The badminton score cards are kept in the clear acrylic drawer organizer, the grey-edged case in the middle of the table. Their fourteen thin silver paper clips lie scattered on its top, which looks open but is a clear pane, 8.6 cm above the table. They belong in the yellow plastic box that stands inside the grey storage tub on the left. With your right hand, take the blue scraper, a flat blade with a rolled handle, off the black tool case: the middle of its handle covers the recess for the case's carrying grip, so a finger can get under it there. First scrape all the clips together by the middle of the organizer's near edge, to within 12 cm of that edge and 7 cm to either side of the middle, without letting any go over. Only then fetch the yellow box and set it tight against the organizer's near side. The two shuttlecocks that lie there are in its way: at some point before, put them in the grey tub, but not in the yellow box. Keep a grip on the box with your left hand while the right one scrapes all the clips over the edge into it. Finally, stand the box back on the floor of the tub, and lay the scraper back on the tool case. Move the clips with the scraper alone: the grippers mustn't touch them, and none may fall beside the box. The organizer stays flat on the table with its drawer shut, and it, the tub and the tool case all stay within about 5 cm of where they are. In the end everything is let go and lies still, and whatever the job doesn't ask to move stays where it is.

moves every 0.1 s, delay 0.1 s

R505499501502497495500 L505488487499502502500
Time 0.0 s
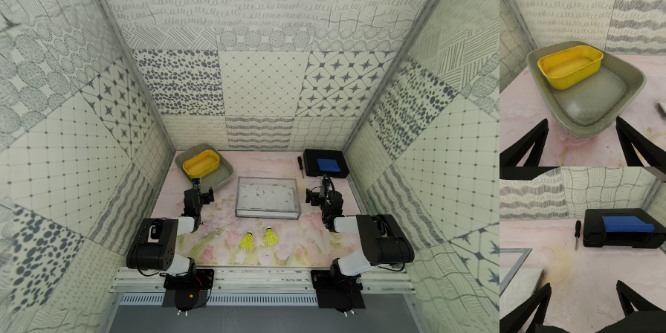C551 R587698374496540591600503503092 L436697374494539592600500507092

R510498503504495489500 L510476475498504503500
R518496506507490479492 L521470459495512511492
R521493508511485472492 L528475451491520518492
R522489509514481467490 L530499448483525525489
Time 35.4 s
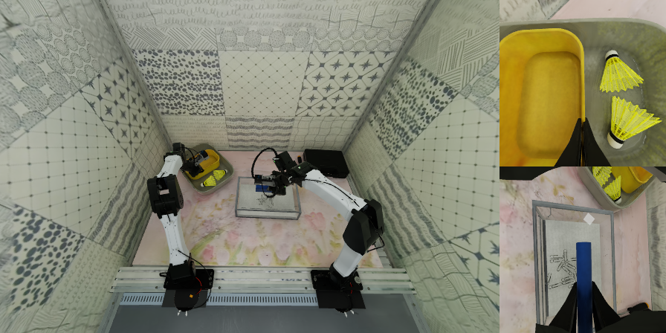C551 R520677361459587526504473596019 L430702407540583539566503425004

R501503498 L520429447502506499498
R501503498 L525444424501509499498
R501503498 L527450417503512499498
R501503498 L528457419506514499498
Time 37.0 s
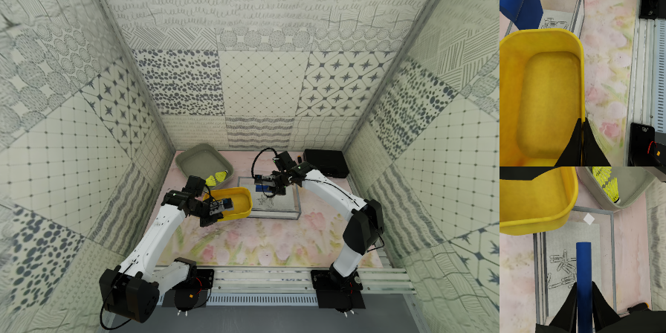C551 R520677361459587526504473596019 L476677318554583509511504401004

R501503498 L552497446501509497498
R501504498 L551506458502505497498
R501503498 L551515469502502496498
R501503498 L546528489503497496498
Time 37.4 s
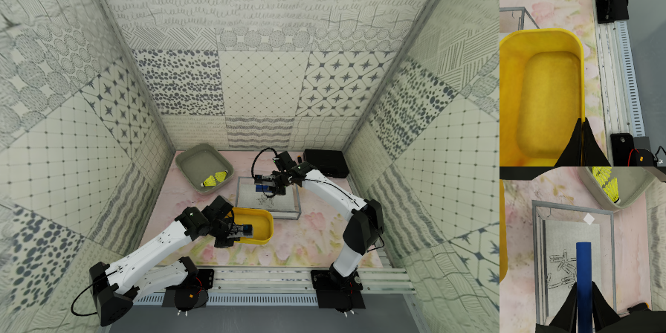C551 R520677361459587526504473596019 L491680301553585498493502400004

R502503498 L543536504504495494498
R501503498 L539539517505493493498
R501503498 L539537522506494490498
R502503498 L534524527507496489498
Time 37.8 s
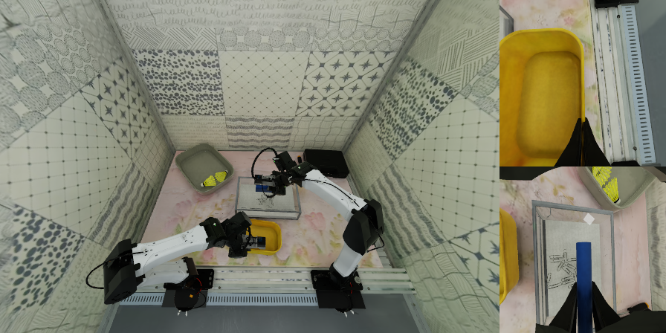C551 R520677361459587526504473596019 L501701298548588496494499400004

R501503498 L529512532507497488498
R501503498 L516503532505497491498
R501503498 L506500531503497494498
R501503498 L501496519502499496498
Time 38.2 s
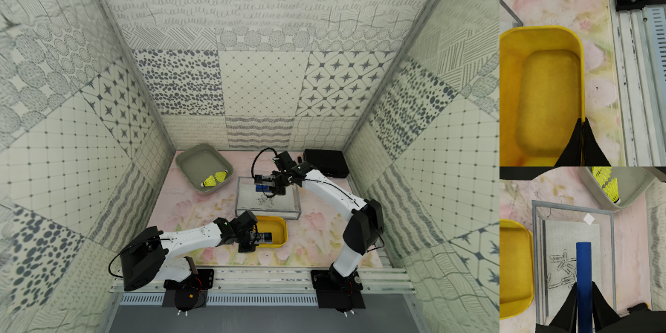C551 R520677361459587526504473596019 L509706306554584501497503400004

R501503498 L500494509502501497498
R502503498 L499496506
R502503498 L499500506
R502503497 L499504506
R502503497 L499508506
R502503497 L499508505
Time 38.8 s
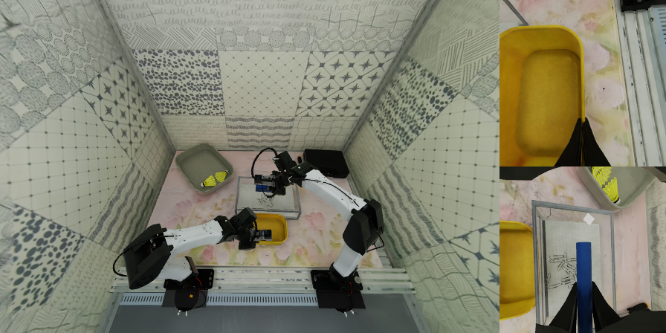C551 R520677362459587526504473596019 L509706308555583501496504400004

R502503497 L497508505
R502503497 L494508505
R502503497 L493508504
R502503497 L492508504
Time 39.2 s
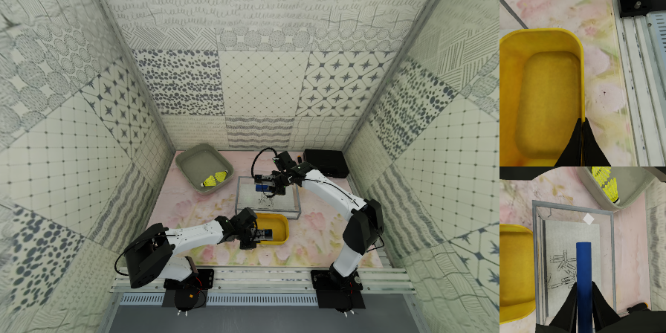C551 R520677362459587526504473596019 L511706308558582501496504400004

R502503497 L492508504
R501503497 L492508504
R501503498 L492508504
R501503498 L492508504
R502507491494499499490 L492508504
R502511484488499498490 L492508504
R502511474487499498490 L492508504
R502511464486498498490 L492508504
R502511454486498498490 L492508504
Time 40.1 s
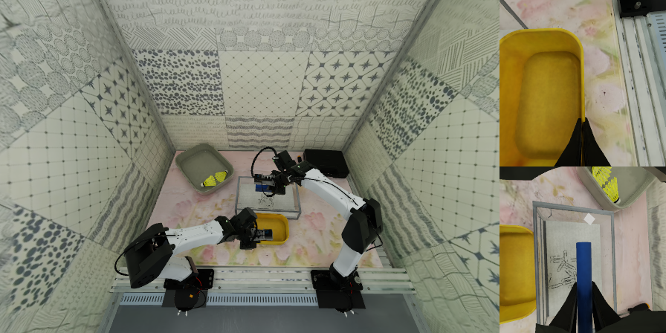C551 R520677362459587525505474597019 L511706308558581501496504400004

R502510445485498498490 L492508504
R503510441485499498490 L492508504
R504509443485500497490 L492508504
R506509445485500497490 L492508504
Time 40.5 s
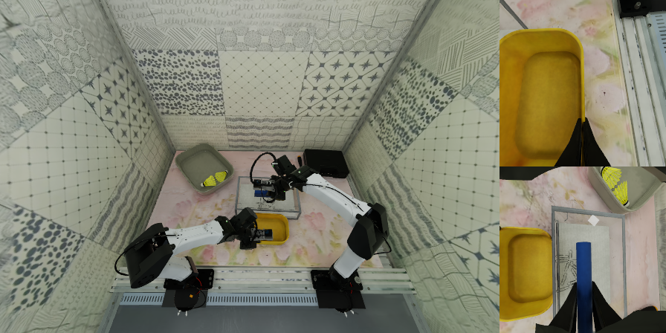C551 R519677353457588521503478597019 L511706308558581501496504400004

R506508446486501497490 L492508504
R507508446487501497490 L491508504
R507507446487501497490 L491508504
R502498457491501500490 L491508504501498502498
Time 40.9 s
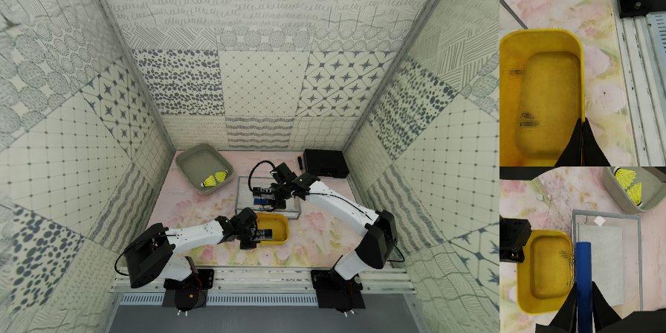C551 R518677342457589517503482598019 L511706308558581501496504400004

R497490468496501503490 L491508504501498502498
R497479476498501504490 L491508504501498502498
R497468482500501505490 L491508504501498502498
R497449496503502506490 L491508504501498502498
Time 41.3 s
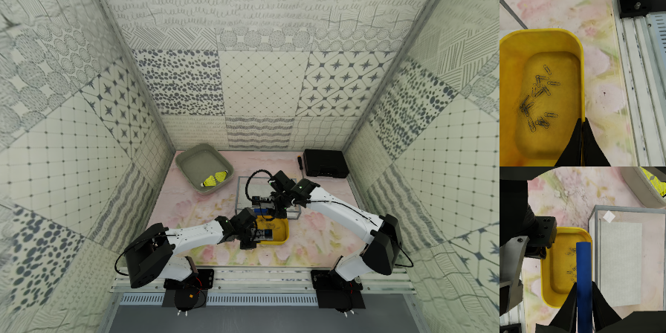C551 R518679331461592509502491600019 L511706309558581500496504400004

R498436505504502506490 L491508504501498502498
R496444508506501507490 L491508504501498502498
R498465505504501505490 L491508504501498502498
R500484501503501503490 L491508504501498502498
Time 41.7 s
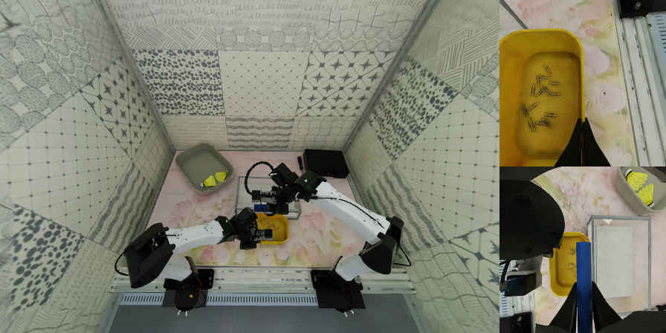C551 R518667331461592509503492600019 L511706309558581500496504400004

R498485503504501504490 L491508504501498502498
R496480507506501507490 L491508504501498502498
R495479508507501507490 L491508504501498502498
R494480508507501507490 L491508504501498502498
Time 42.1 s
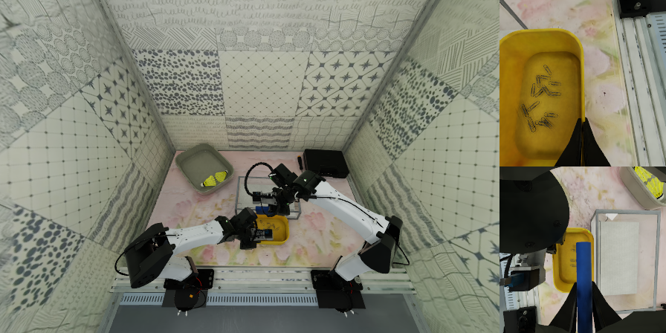C551 R519668330463593506503494600019 L511706309558581500496504400004

R494480507506500507490 L491508504501498502498
R496483506505500506490 L491508504501498502498
R498489503503500504490 L491508504501498502498
R499496501 L491508504501498502498
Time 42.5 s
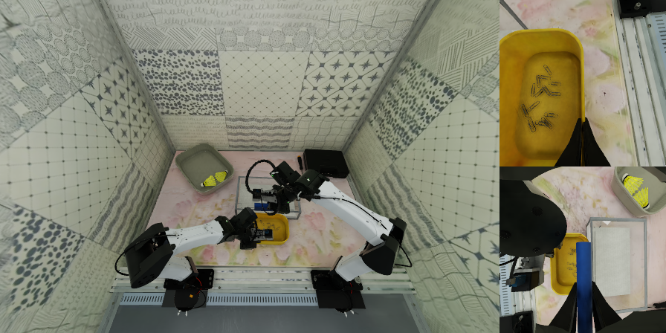C551 R518663331458590512504489599019 L511706309558581500496504400004

L491508504501498502498
L491508504501498502498
R499502499 L491508504501498502498
R499502499 L491508504501498502498
R499502499 L491508504501498502498
R499502499 L491508504501498502498
L491508504501498502498
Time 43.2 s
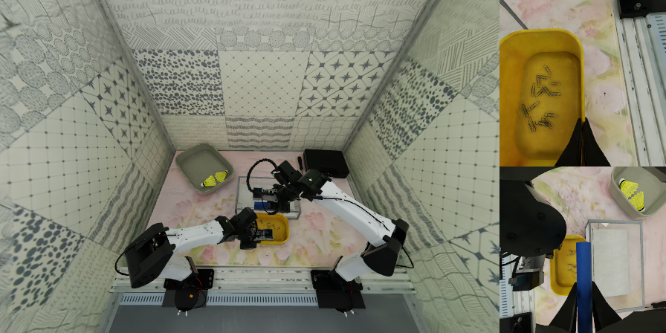C551 R518663331457590512504489599019 L511706309558581500495504400004

L491508504501498502498
L491508504501498502498
L491508504501498502498
L491508504501498502498
L491508504501498502498
L491508504501498502498
L490508504501498502498
R515502507505500499490 L491501493501499502498
R529502514511500499490 L492493482
R552503523519501498490 L484475475
R567499528526500498490 L476457471501500502498
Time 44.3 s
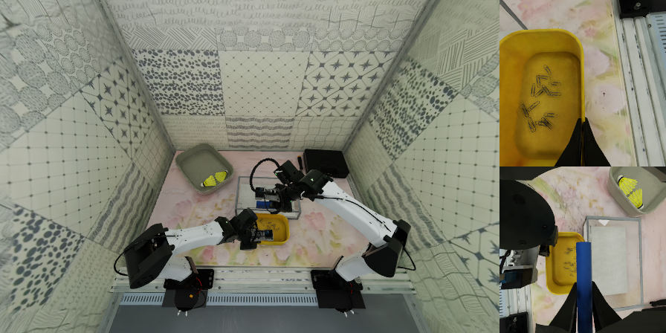C551 R524665334458589516505485599019 L511705305557582500495504400004

R573497534531499498490 L466437479
R572497539534498497490 L463424486501497499498
R568502543534496496490 L454428502501494499498
R565504545533495496490 L442440514500491500498
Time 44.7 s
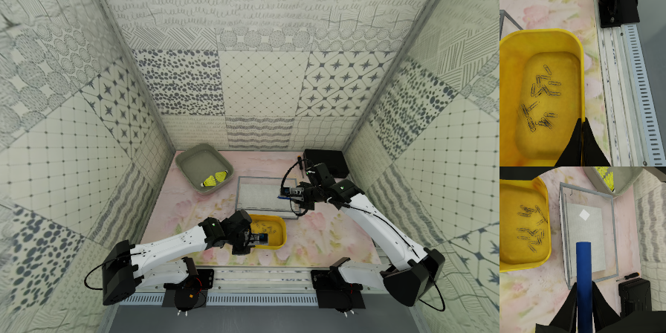C551 R547666343460583539509462592019 L503689301557582502496505400004

R560505547533493496490 L432464530499488502498
R556504548534492496490 L432479534498490501498
R551505550534491496490 L437487536499492499498
R549504553534491497490 L444487537501495497498
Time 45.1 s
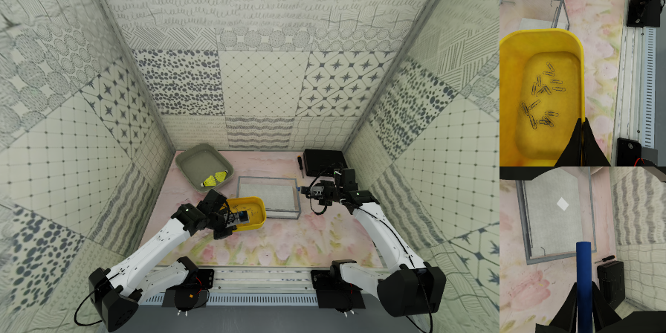C551 R571671356465572560510439579019 L482679315552584513519504402004

R547506557534491497490 L451484540503497496498
R547509558533492496490 L456482545506497495498
R547508558534493496490 L459482550507496495498
R547504558535494495490 L462483553508495495498
